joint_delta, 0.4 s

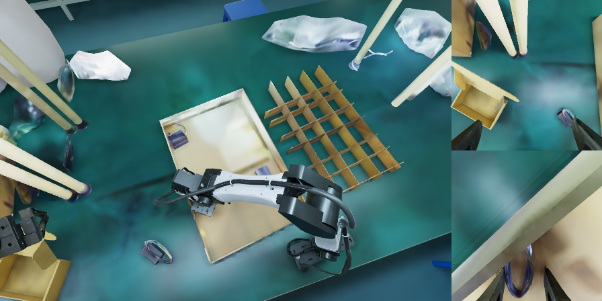R joints 49 115 75 -42 2 -1, 261 -17 18, 12 9 -99, 76 -65 3, 40. L joints 13 77 99 -84 7 11, 277 352 321, 49 -1 -87, 0 -100 1, 92. Camera 68 -15 819, 39 -15 -91, -36 -93 0

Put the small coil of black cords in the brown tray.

R505469524480488502501
